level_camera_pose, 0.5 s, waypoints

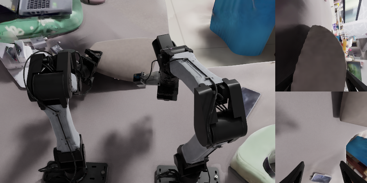R 104 747 647, 5 93 36, 10 -36 93, 77. L -165 771 801, 41 36 84, 36 -91 22, 93. Camera 871, 0 76 65, 100 0 0
R526687412505593536510464593077 L459693450541536584536409522093

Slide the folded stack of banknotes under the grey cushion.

R526687412505593536510464593076 L451685437538536585537410522094
